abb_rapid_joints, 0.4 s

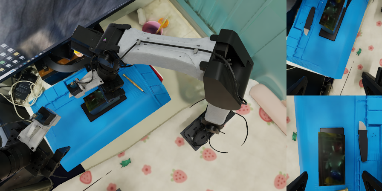R joints 26 105 84 -56 -20 -55, 325 -24 273, 3 41 -91, 99 -11 -1, 94. L joints -3 83 78 -77 24 69, 266 166 351, 11 -41 -91, -96 -26 0, 94. Camera 97 -11 868, 20 -17 -97, -65 -76 0
T_ROB_R: MoveAbsJ [26.5,105.3,84.3,-56.3,-20.1,-55.4], vmax, fine, tool0;
T_ROB_R: g_MoveTo 94.0;
T_ROB_L: MoveAbsJ [-3.3,82.9,78.0,-76.6,23.9,69.3], vmax, fine, tool0;
T_ROB_L: g_MoveTo 93.8;

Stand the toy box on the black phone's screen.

T_ROB_R: MoveAbsJ [17.3,98.9,86.5,-68.8,-22.1,-65.4], vmax, fine, tool0;
T_ROB_R: g_MoveTo 94.6;
T_ROB_L: g_MoveTo 94.6;
